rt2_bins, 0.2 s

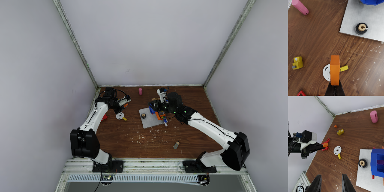R 321 12 283, 54 73 -43, 41 -67 -62, 33. L 365 225 179, 40 -35 -85, -85 -50 -19, 4. Camera -130 49 910, 64 2 -77, 0 -100 -2

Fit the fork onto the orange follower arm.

0 128 128 128 128 128 128 163 126 107 138 118 122 121 255
